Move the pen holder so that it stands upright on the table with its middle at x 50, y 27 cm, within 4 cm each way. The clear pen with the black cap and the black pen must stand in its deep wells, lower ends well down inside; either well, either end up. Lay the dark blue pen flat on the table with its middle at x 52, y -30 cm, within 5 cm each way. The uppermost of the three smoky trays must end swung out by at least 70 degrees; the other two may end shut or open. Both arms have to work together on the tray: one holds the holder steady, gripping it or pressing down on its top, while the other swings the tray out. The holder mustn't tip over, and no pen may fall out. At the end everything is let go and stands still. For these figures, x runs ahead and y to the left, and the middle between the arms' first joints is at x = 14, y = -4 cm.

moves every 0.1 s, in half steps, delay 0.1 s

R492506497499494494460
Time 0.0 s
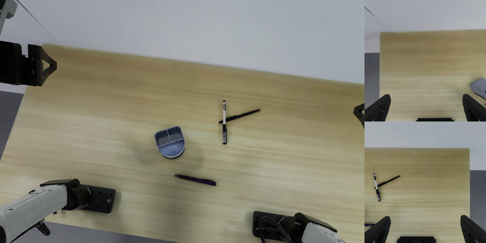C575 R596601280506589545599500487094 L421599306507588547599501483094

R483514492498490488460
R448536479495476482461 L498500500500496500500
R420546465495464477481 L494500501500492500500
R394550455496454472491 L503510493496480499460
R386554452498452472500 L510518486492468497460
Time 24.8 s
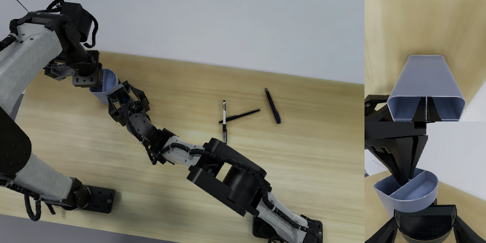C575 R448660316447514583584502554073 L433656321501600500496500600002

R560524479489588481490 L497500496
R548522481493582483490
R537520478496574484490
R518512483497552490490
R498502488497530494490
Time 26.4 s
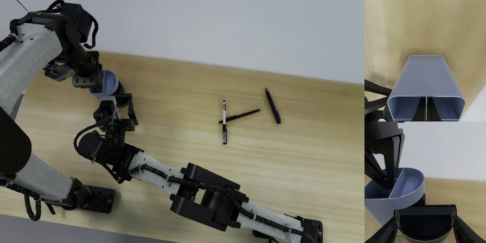C575 R448659310497517598600502503073 L433656320501600499496501600002

R504502497499500494490
R504502497499500494490
R504502497
R504502499499500496522
R504502499499500496522
R502500500500500500515
R500494500501500508500
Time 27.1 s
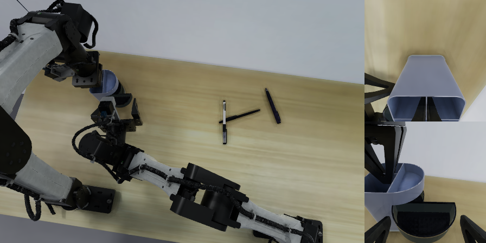C575 R449661310497519598600495504093 L433656320501600499496501600002

R500492500503502510500
R498490500503502510500
R498488502503502510500
R498488502501502510500
R495492495501502508500
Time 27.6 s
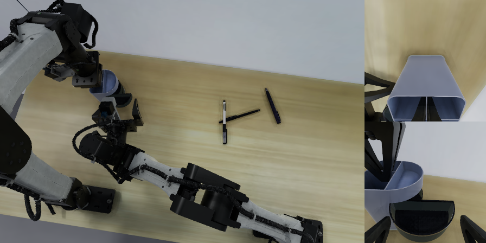C575 R449661309498519598600494503093 L433656320501600499496501600002

R494496487501502506500
R487502469494500501500
R481508454487498496500
R482494444473492492500
R484482462477494495500
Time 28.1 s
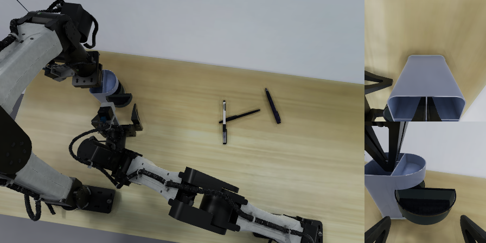C575 R448664305498523597600492504093 L433656320501600499496501600002

R491472483484496502500
R494460501491498507500
R491454505495498511500
R487448508496498515500
R485446508498498514500
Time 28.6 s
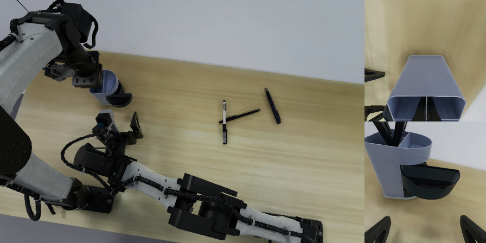C575 R449668300499531595599485506093 L433656320501600499496501600002

R485448508500498514500
R489462506501498510500
R496486503
R498508500
R500516500
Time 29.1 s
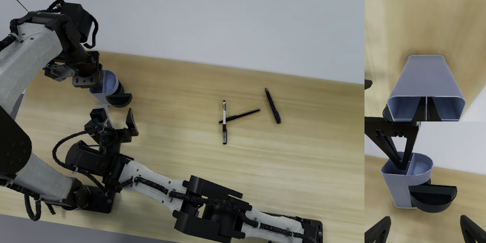C575 R446659300495531595599493508093 L433656320501600499496501600002

R500514500
R502514500
R502514500
R502514500
R502512500
R502512500
R502512500
R502512500
R502512500
R502512500
R502512500
R502512500
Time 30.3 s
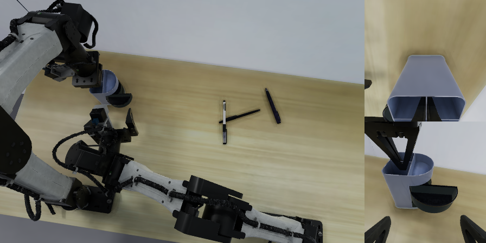C575 R446659300495531595599493508093 L433656320501600499496501600002

R502512500
R497504494494488503460
R492496489489476508460
R521484475477464505462
R542442466467454511482
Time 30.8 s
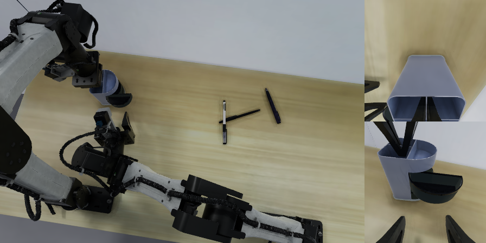C575 R448668298491536593598489514050 L433656320501600499496501600002

R585404470452468515491
R610394478438482519500
R643422485423502509500
R679472480408514495500
R693504476401520486500
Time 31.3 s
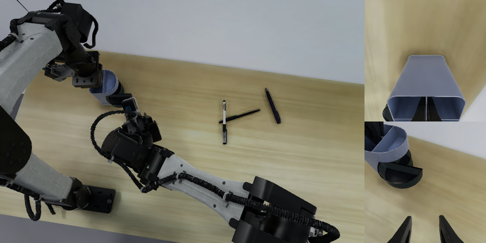C575 R468657296478563575596500528037 L433656320501600499496501600002

R699514465396520483500
R694498460397520487500
R682470459400520492500
R669442469407520497500
R666434472409518499500
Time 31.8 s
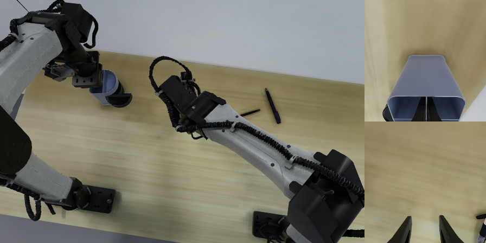C575 R509660302496597526600503507037 L433656320501600499496501600002

R651456480417518498500
R641492482418516494500
R600530479432512492500
R566542480447508494500
R529528474465504497500
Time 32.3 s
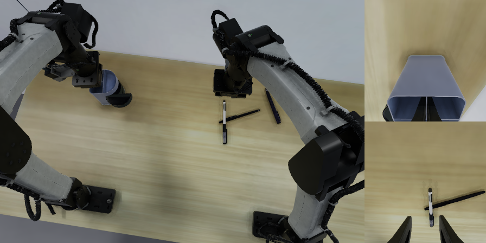C575 R534658312498600496600501491037 L433656320501600499496501600002

R504512475478500499500
R498494472484500500500
R498488474486500502500
R500486470486500502500
R500488470486500502500
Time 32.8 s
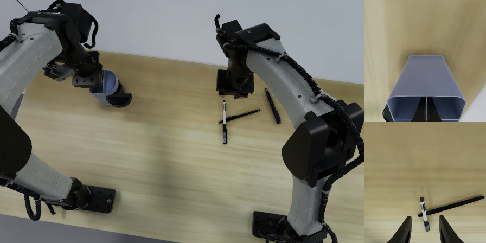C575 R536663313500600490599499490037 L433656320501600499496501600002

R500488470486502500500
R500488470486502500500
R500488472486502500500
R501490476488502500500
R501496482492500499500
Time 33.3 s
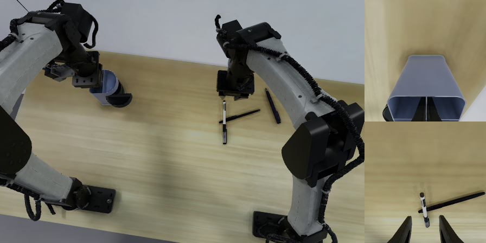C575 R536661311499599487599500490037 L433656320501600499496501600002

R502500488494500499500
R501502494
hold
hold
hold
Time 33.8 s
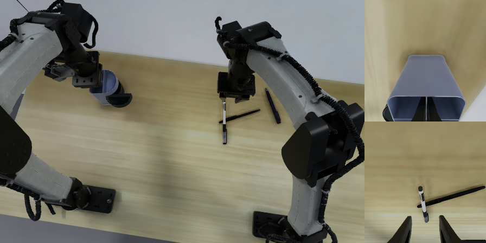C575 R536661309499599483599499490037 L433656320501600499496501600002

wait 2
R494504513510498503500
R490508526521496503500
R485512524529492504500 L500500498500500500530
R481510519537488503500 L499500496498500500530
R480502513537486505500 L499492490496500501520
R483488521541488506500 L498480486494500501500
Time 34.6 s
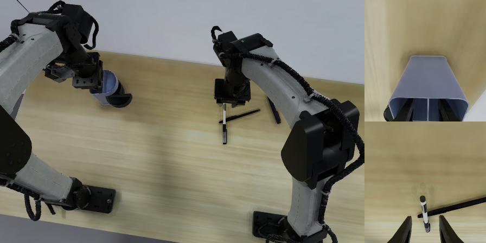C575 R534669306499599485600500493037 L433656319501600498496502600031

R490498528535492505500 L497458482492500501500
R498518527529496502500 L498434484492500501500
R503526522520496501500 L500414498500500500500
R504530516516496500500 L501406506
R504518514514496498500 L501424510506500499500
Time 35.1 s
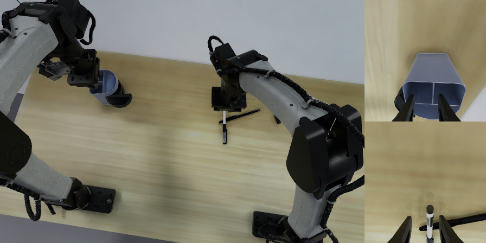C575 R533674305498600491600502495037 L433649318500600494496506600031

R506514511512498498500 L502440514510500499500
R508506511512498496500 L501464508506500499500
R507504509510498497500 L501474506
R507500509510498497500 L501474508506500499500
R507500509510496497500 L501476508506500499500
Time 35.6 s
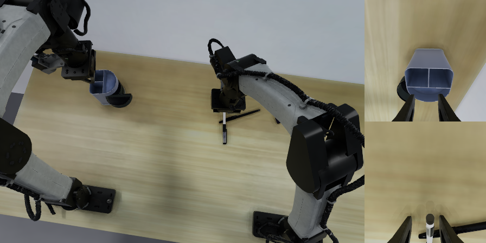C575 R533677305497600492600502495037 L433643319500600496496504600031

R507500509510498497463 L501478508506500499500
R507498509510498497463 L501478508506500499500
R503498508508498499486 L501482508
R499498506506498499494 L501488504
R503498504504498499494 L500492500
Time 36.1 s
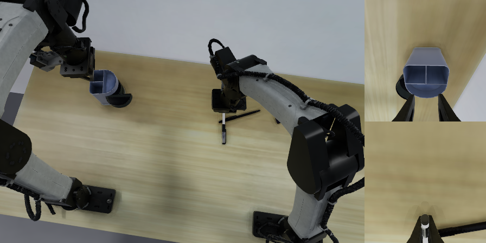C575 R534677305499600494600501496007 L433641320501600498496502600031

R504498499502498498494 L500494500
R507484491497498496494 L500496500
R510472484493498495494 L500496500
R510440484493498495494
R511406480493498493494
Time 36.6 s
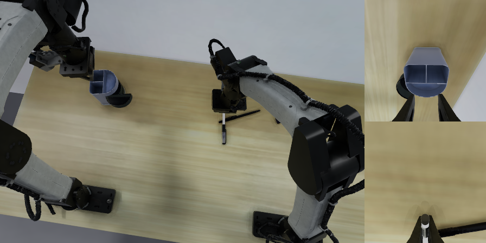C575 R534677305499600494600501496007 L433641320501600498496502600031

R505386493497500496494
R497374508506500501494
R496396513508500503494
R497422508508500503494
R502448500
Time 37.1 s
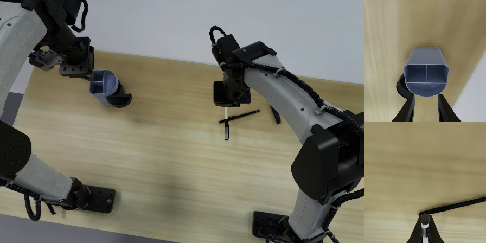C575 R534665307499600496600501497007 L433640320501600498496502600031

R503458495
R503458495
R503458495
R501458496
R502462498
R500470500
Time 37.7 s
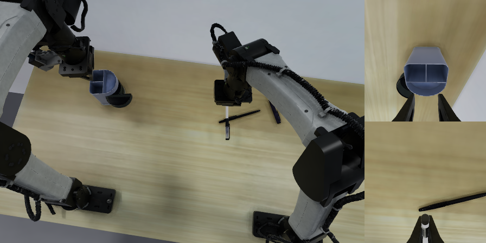C575 R534661307499600496600501497007 L433640320501600498496502600031

R502486498
hold
R500506498
R500506500
R498506502
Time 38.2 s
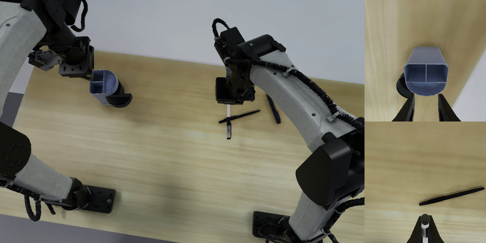C575 R534658306499600497600501497006 L433640320501600498496502600031

R498506502
R498506502
R498506502
R498506502
R498506502
R498506502
R480494513511496505494 L492492499503510506500
R461484526522492509494 L482480499504518512500
R420452536541482518494 L461462498516542526500
R389420542559472528494 L441446498528562540500
R362384540574464534494 L425438487538584555500
R352366536580460537494 L419438485546598564500
R350362536582460537494 L420446479546606568500
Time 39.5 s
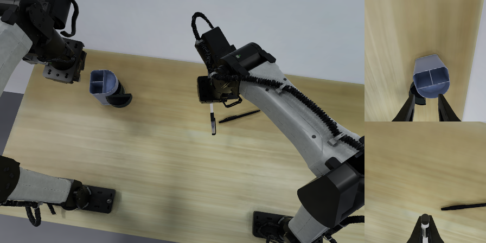C575 R513645309484596524598512518006 L425633314486598515532490594031

R352368536582460537494 L425448483547608570500
R353370533580460537494 L431450486548612568500
R351364532582460539494 L437446487550614566500
R348352528585460540494 L439446485552610563500
R350342524587458544494 L449444483553606561500
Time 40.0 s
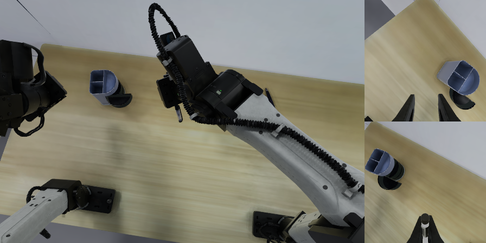C575 R486627310459576550586515548006 L413629300477585548581490557031

R353336519585458544494 L445456484543568546500
R357336515583458545494 L439466483533534532500
R359360520575462542494 L462468505523520521500
R356382525566466539494 L485474522516518514500
R363438546549474531494 L505472534516518510500
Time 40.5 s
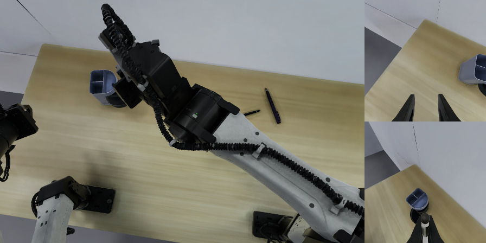C575 R460604310433542561569504572006 L399627289475571566593499536031

R375486555532482524494 L501472532515514508500
R388518565521488519494 L498472531515510508500
R397532568515492518494 L496472529515508508500
R409530558513492518494 L494476527513504506500
R420526550513492518494 L493480521511502505500
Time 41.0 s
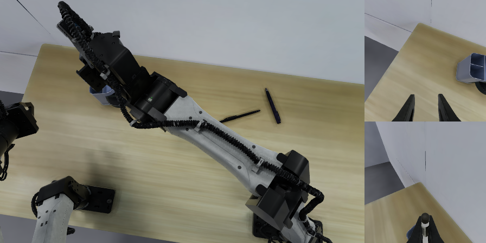C575 R439608321427529562564499577006 L401625291478569569595500530031

R438526535511492517494 L494486515508500503500
R451526527510492515494 L497492508
R464520515508492511494 L499496504
R471510512508492511494
R477498507508492511494
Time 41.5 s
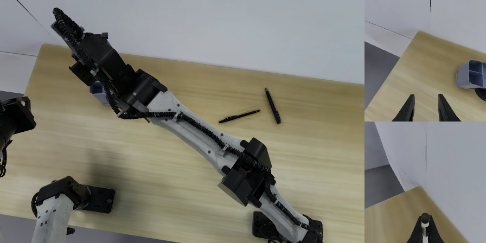C575 R431615328426526562564499577007 L400623294478565573596501529031

R480494503508492511494 L499504496
R482496503507492509494 L499504496
R482502503505492509494 L499504496
R482502503505492509494
R482502503505492509494
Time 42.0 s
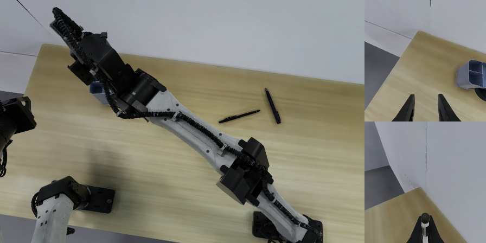C575 R431615328426524562564499577007 L400623294478565573596501529031

R484500504507494509494
R490492503507496509494
R494482503507498509494
R499480504505500507494
R503490504
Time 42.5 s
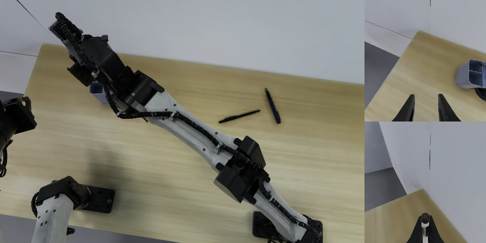C575 R428616328423521560562500579007 L400623294478565573596501529031

R502498502
R504502501
R504504501
R504504501
R504504501
R502504502
R502504500
R502504500
R502504500
R502504500
R500504502500500500494
R500502502502500502494
R496516503
R494528503505500503494
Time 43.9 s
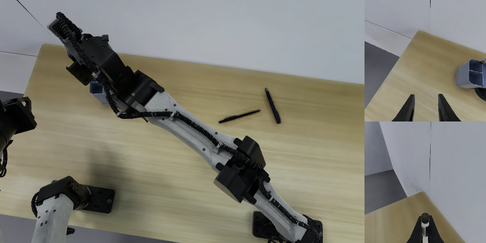C575 R428616328423519560561500579007 L400623294478565572596500529031

R493538505505500503494
R493548505503500504494
R491558507502500502494
R489576508500500498494
R489594510495500495494
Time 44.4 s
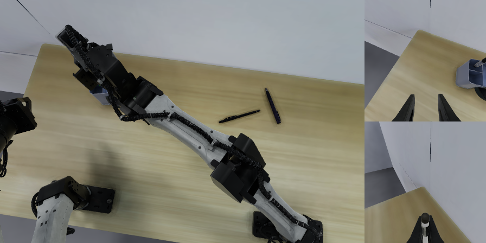C575 R428624328423521560561500579007 L400623293478566572596500529031

R489612510493500491494
R491606509493500491494
R491594507495500493494
R493560505
R495532505
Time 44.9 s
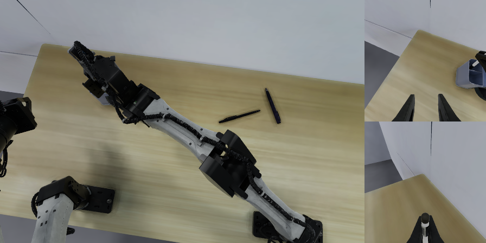C575 R427642329424529559561500579007 L400623293478566572596500529031

R495510505
R495504505
R495508505
R497508505
R497508505
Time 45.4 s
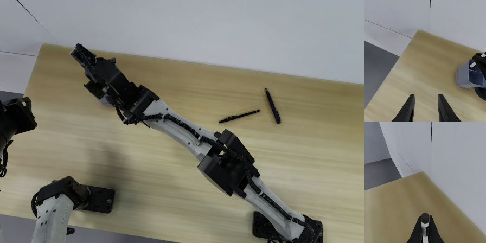C575 R426643329424529559561500579007 L400623293478566572596500529031

R496508503
R496508503
R498506502
hold
R498490500
